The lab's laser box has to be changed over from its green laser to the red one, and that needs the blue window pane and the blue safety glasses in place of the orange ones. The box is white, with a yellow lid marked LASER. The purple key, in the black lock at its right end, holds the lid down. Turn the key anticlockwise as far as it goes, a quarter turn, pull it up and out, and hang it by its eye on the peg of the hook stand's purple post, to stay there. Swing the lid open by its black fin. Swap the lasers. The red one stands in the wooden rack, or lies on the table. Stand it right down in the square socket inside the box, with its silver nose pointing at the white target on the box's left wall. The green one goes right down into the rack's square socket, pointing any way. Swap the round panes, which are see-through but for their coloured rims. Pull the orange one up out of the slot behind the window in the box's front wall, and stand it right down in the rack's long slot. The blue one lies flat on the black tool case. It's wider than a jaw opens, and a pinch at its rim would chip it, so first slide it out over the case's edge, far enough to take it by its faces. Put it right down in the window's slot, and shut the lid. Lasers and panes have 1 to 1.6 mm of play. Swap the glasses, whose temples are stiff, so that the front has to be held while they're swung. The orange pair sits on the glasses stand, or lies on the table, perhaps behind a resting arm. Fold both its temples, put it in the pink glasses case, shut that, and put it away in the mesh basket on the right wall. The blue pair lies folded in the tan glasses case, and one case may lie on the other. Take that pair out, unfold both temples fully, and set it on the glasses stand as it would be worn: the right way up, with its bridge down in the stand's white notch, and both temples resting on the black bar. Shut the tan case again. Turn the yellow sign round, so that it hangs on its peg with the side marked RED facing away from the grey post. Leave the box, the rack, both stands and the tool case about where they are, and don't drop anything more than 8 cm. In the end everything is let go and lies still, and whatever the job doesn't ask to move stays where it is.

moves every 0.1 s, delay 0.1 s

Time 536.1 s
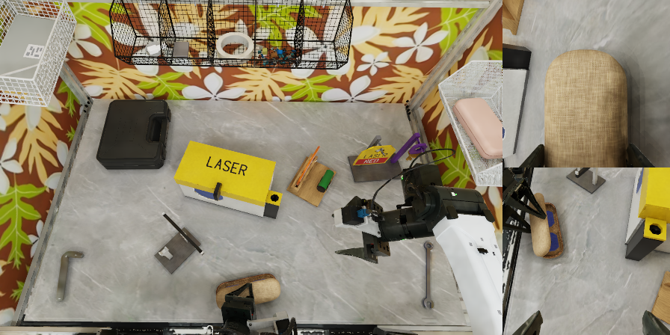C563 R553663297429569509512500599078 L501699266529567568512568428061

L500491505518496500500
L500491504516496499500
L500491505512496498500
L500492505510496498500
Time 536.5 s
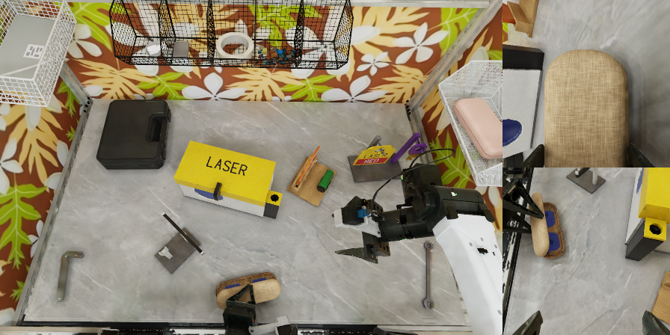C563 R553663297429569509512500599078 L501698266527560576510576436061

L499493504508497498500
L499494504508497498500
L499494503507498498500
L499495503507498498500
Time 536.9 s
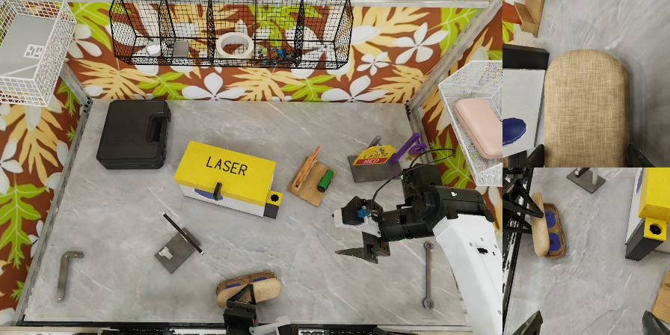C563 R553663297429569509512500599078 L501697267527558577511578438061

L499495503506498498500
L499495503506498498500
L498496503506498499500
L498496503506498499500
L498495503506498499500
L498496503506498499500
L498496503506498499500
L498496503506498499500
L498496503506498499500
L499497502505498499500
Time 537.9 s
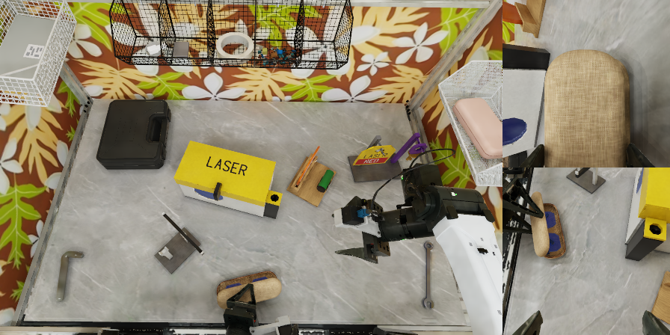C563 R553663297429569509512500599078 L501697267527557577512578438061

L500499500501500500500
L500501499498500500500
hold
hold
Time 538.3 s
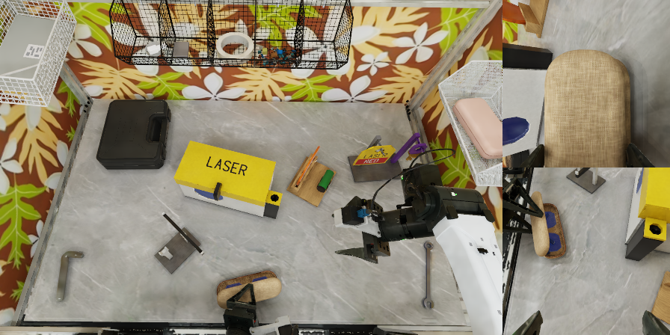C563 R553663297429569509512500599078 L501697267527556578512579440061

hold
hold
hold
hold
hold
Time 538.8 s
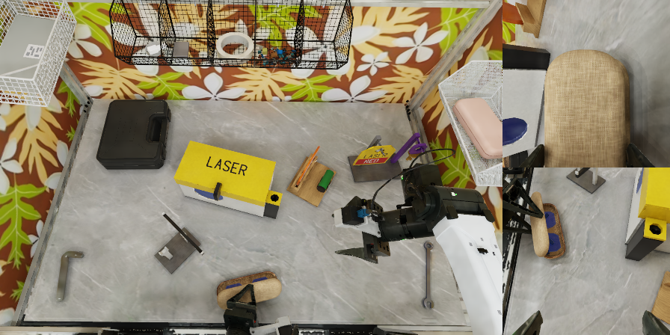C563 R553663297429569509512500599078 L501697267527557577511578438061

L500499500500500500514
L500499500500500500513
L500499501500500500508
hold
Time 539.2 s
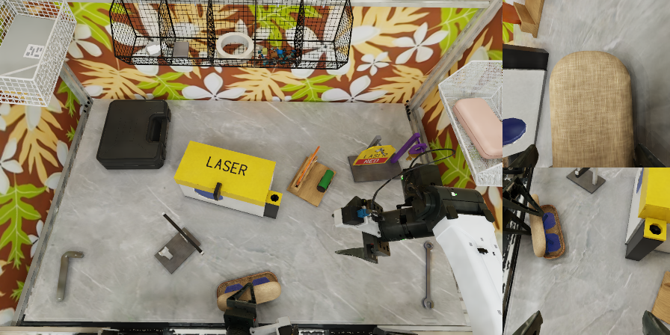C563 R553663297429569509512500599078 L501697266527558577511578438074

hold
hold
L502491494503499499500
L503484488505498498500
L502482491498497497495
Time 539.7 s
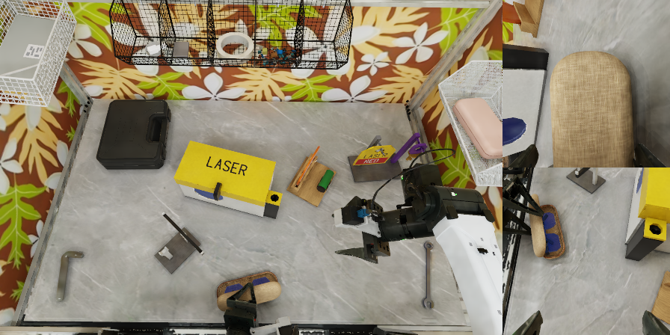C563 R553663297429569509512500599078 L502696266527558577512577438074

L497484498490496498495
L491489507483495499494
L490492510477495499494
L492496508474496500494
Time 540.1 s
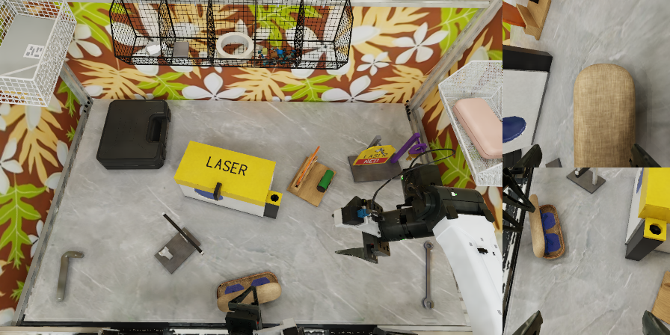C563 R553663297429569509512500599078 L503690265528563572517571431067

L493500504473498501494
L494501502472500501494
L494501500471501501494
L495500500471501500494
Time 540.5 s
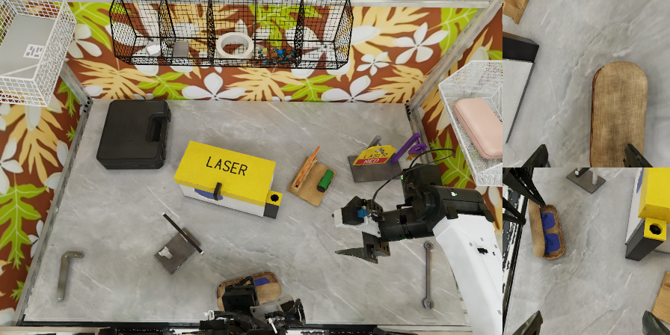C563 R553663297429569509512500599078 L501688268525579555524550417058

L496499499471502500494
L496500498471503499494
L496500498471503499494
L496503498472504499494
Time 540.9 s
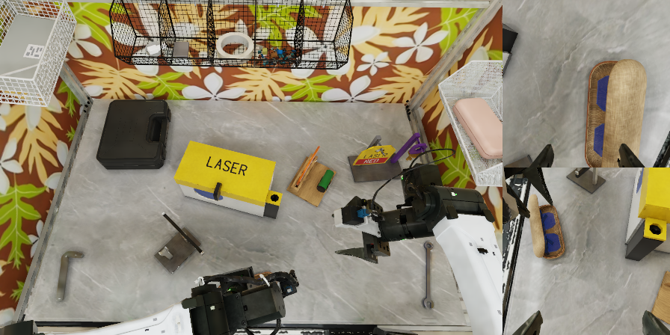C563 R553663297429569509512500599078 L500687271526591533529526408049

L497506498474505499494
L497512498475506500494
L496517498475506501494
L497517499475506500494
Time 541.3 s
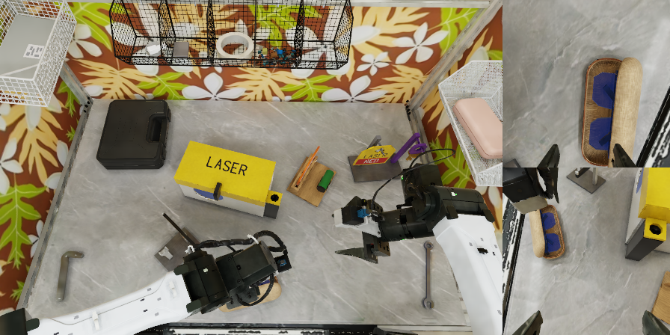C563 R553663297429569509512500599078 L499686274528595512531503405040

L498515501476506499494
L498513501476506498494
L498512501476506498494
L498512500476506498494
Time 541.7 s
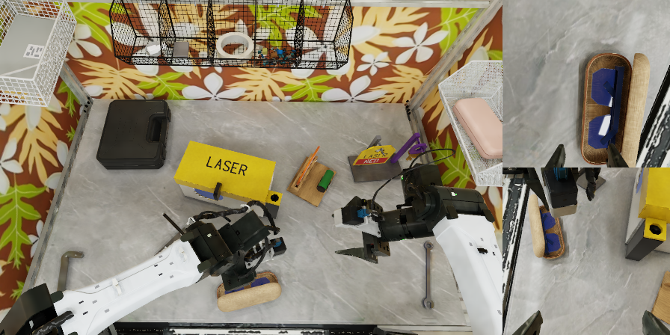C563 R553663297429569509512500599078 L498690277529596492530483406032

L497512500475506498494
L497514498476506497494
L497514496477505497494
L497512491481505498494
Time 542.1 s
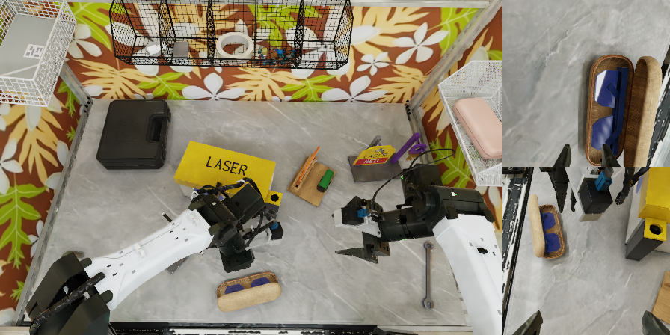C563 R553663297429569509512500599078 L497693282530591472528463412022

L499510488486504498494
L500510486490504498494
L500511487492503498494
L500514487493502499495
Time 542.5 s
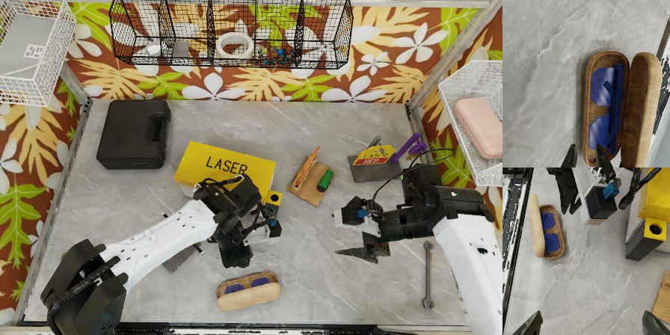C563 R553663297429569509512500599078 L497694281531588465526457414014

L499517487493502500495
L499517487493502500500
L499515489494501500500
L499513490494501500500
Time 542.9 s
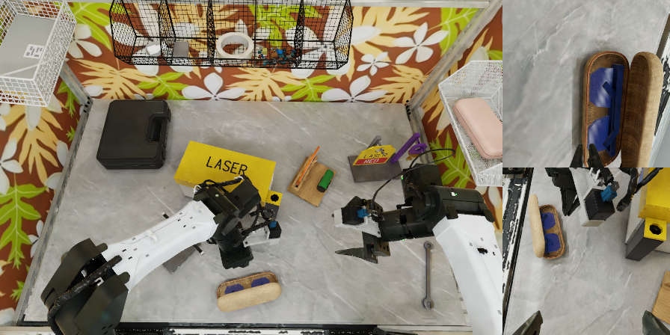C563 R553663297429569509512500599078 L497695280531588464526456414005

L499512490494501501500
L499511490494501501500
L498510490494501501500
L498510490494501501500
L498511490494501501500
L498511490494501501500
L498511490494501501500
L498510490494501501500
L498511490494501501500
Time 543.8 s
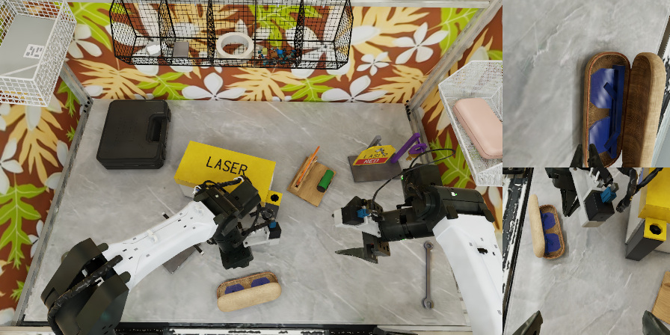C563 R553663297429569509512500599078 L497696280532588464525456414005

L499509491494501501500
L499508492495501500500
L499507492495501500500
L499507492495501500500
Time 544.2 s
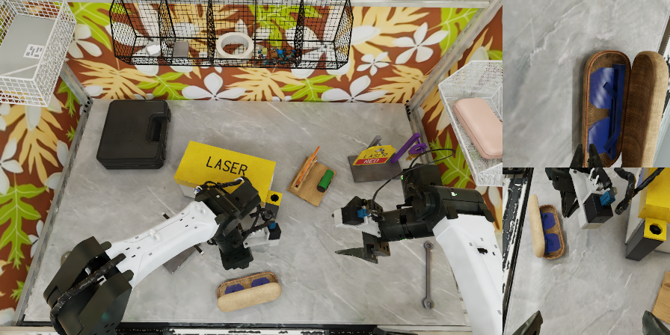C563 R553663297429569509512500599078 L497697279531587463526455415005

L499507493496501500500
L498507493496501501500
L498507493496501501500
L498507493496501501500
L498507493496501501500
L498507493496501501500
L498506493496501501500
L499504494497501500500
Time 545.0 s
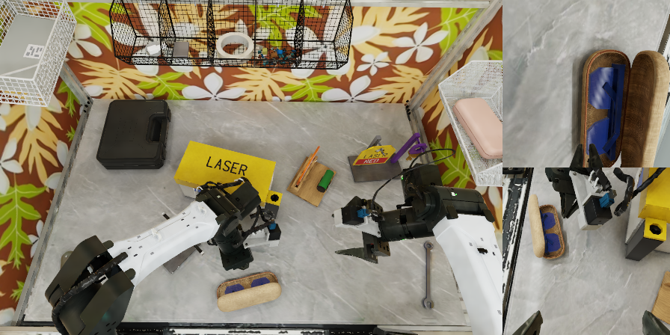C563 R553663297429569509512500599078 L497698279531587461526453415005

L500501496
L500500497
L500500498
hold
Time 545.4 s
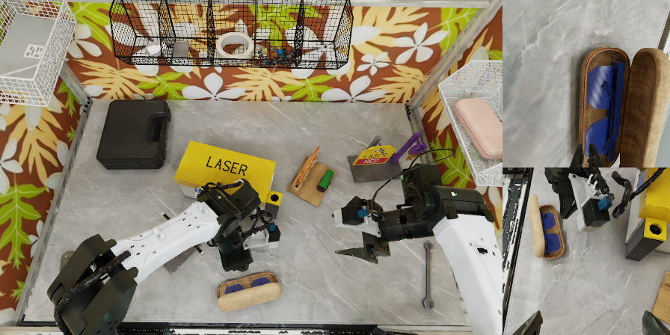C563 R553663297429569509512500599078 L497698278531586460526452416005

L500505494
L501511490499502500500
L503515488
L506514489
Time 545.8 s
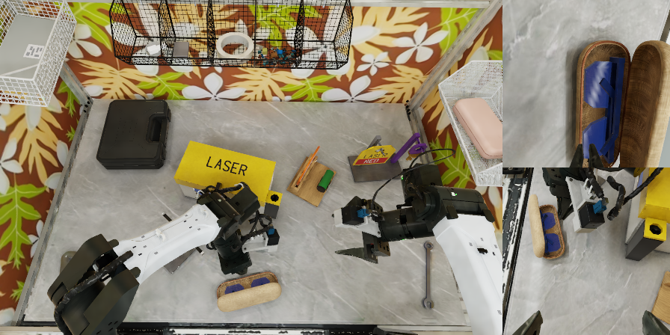C563 R553663297429569509512500599078 L496701275529586458525451417005

L507515490500501499500
L506516490
L507517490500500499500
L506517490
